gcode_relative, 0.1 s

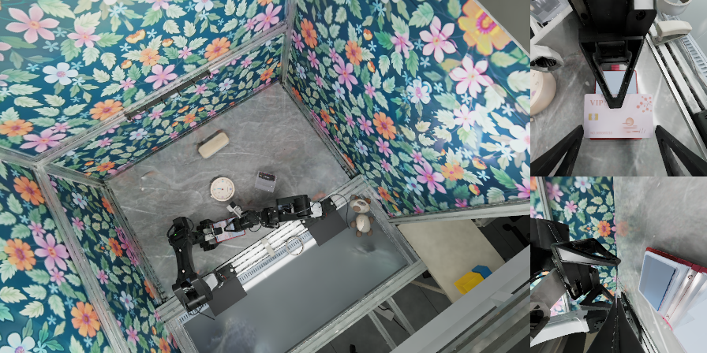R 176 130 83, 25 94 -21, -5 -21 -98, 1. L 185 179 83, -19 -62 -76, -95 30 -1, 94. Camera 51 -19 1388, 18 -12 -98, -54 -84 0

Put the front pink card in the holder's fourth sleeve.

T1 G91 G1 X0.0 Y0.0 Z0.0 A0.0 B0.0 C0.0 S0.0
T2 G91 G1 X0.0 Y0.0 Z0.0 A0.0 B0.0 C0.0 S95.2
